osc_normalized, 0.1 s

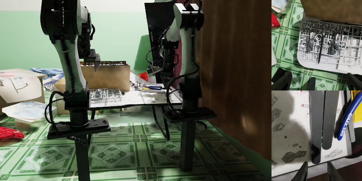R 313 -256 48, 10 3 -99, 88 -48 7, 34. L 256 182 167, 45 0 -89, 0 -100 0, 93. Camera -696 211 315, 93 -27 -26, -28 -96 -1

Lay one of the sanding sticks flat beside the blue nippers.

[0.000, 0.000, 0.000, 0.000, 0.000, 0.000, 0.26, 0.000, 0.000, 0.000, 0.000, 0.000, 0.000, -0.99]
